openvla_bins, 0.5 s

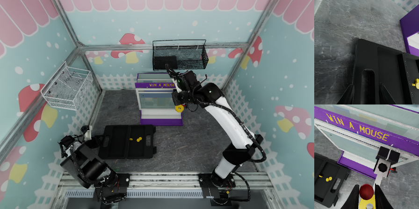R 103 -42 695, -26 -5 97, 92 -30 23, 21. L -373 220 863, 30 -20 93, 89 -31 -35, 37. Camera 881, -1 -62 -78

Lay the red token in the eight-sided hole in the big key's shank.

136 119 150 126 135 138 42 128 128 128 128 128 128 99
